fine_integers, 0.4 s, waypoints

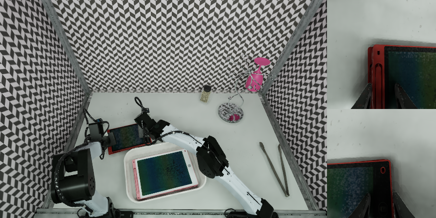R 432 178 31, 57 28 -77, 27 -95 -15, 33. L 371 365 30, 61 3 -79, 27 -95 17, 31. Camera -120 75 882, 63 0 -77, 1 -100 0
43154,17762,3092,-27420,-3032,-9310,3268,37149,36475,3001,28624,4827,9844,3148

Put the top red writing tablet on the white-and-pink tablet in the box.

41740,17650,7801,-26042,-3052,-6541,3225,37626,31992,7905,26873,4276,7754,3024
